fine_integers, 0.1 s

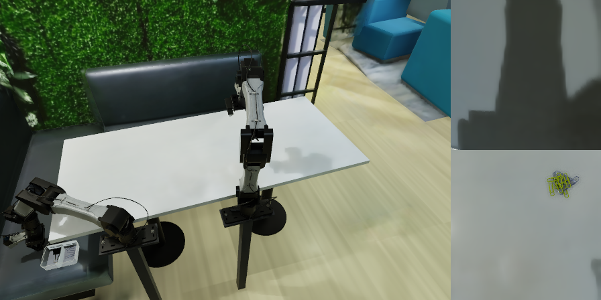R 267 -278 302, 45 -1 -89, -3 -100 -1, 92. L 231 687 -247, -12 18 -98, 97 22 -8, 39. Camera -618 23 963, 71 -19 -68, -25 -97 0
26702,-27759,30151,30552,-514,7238,9220,23139,68681,-24705,-18418,-22736,-943,3864

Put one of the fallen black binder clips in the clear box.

26707,-27756,30166,30550,-508,7248,9220,21547,68574,-20448,-12604,-26547,-1052,0
